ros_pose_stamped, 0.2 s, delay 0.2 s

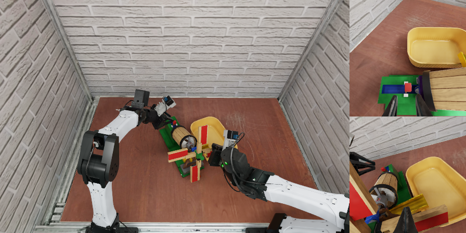R 294 -91 195, 88 26 -40, 11 -93 -36, 0. L 462 92 161, 35 -72 -60, -90 -43 -1, 23. Camera -131 70 901, 63 0 -77, 0 -100 0
right_pose: {position: {x: 0.2941, y: -0.0915, z: 0.1950}, orientation: {x: -0.834, y: 0.049, z: -0.518, w: 0.184}}
right_gripper: {position: 0.0000}
left_pose: {position: {x: 0.4624, y: 0.0920, z: 0.1607}, orientation: {x: 0.756, y: -0.477, z: 0.381, w: 0.236}}
left_gripper: {position: 0.0233}

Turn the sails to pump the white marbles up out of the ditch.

right_pose: {position: {x: 0.3034, y: -0.0826, z: 0.2042}, orientation: {x: -0.826, y: 0.049, z: -0.524, w: 0.203}}
left_pose: {position: {x: 0.4588, y: 0.0973, z: 0.1683}, orientation: {x: 0.752, y: -0.479, z: 0.383, w: 0.244}}
left_gripper: {position: 0.0226}
